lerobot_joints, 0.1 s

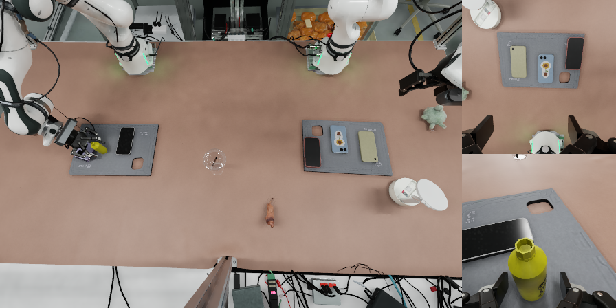R joints -22 32 -7 -122 63 118 -152, 508 -614 35, 21 73 -65, 96 -27 1, 68. L joints -2 -4 1 -92 3 80 0, 492 540 488, -18 4 -98, -1 -100 -4, 89. Camera 885 49 1048, -34 -3 -94, -3 100 -3
{"right_j1.pos": -22.1, "right_j2.pos": 32.2, "right_j3.pos": -6.8, "right_j4.pos": -121.6, "right_j5.pos": 63.0, "right_j6.pos": 118.4, "right_j7.pos": -152.0, "right_grip.pos": 76, "left_j1.pos": -1.9, "left_j2.pos": -3.9, "left_j3.pos": 1.1, "left_j4.pos": -92.1, "left_j5.pos": 2.6, "left_j6.pos": 80.3, "left_j7.pos": 0.5, "left_grip.pos": 100}

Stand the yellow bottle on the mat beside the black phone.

{"right_j1.pos": -22.1, "right_j2.pos": 31.9, "right_j3.pos": -6.9, "right_j4.pos": -122.0, "right_j5.pos": 62.8, "right_j6.pos": 118.0, "right_j7.pos": -151.8, "right_grip.pos": 76, "left_j1.pos": -1.9, "left_j2.pos": -3.9, "left_j3.pos": 1.1, "left_j4.pos": -92.1, "left_j5.pos": 2.6, "left_j6.pos": 80.3, "left_j7.pos": 0.5, "left_grip.pos": 100}
